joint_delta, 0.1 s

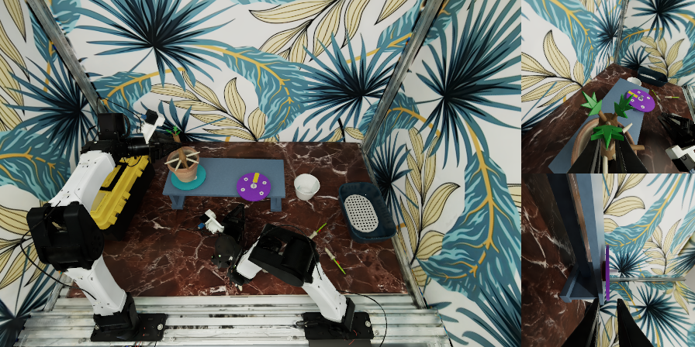R joints 64 126 54 83 81 -100, 327 -11 133, 96 -28 0, -1 -1 100, 24. L joints 5 106 97 -30 64 30, 474 196 295, 42 -86 -29, -88 -46 11, 15. Camera -115 -56 882, 62 -2 -78, -1 -100 2

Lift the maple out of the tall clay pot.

R500500500500500500501 L489431418633417400485
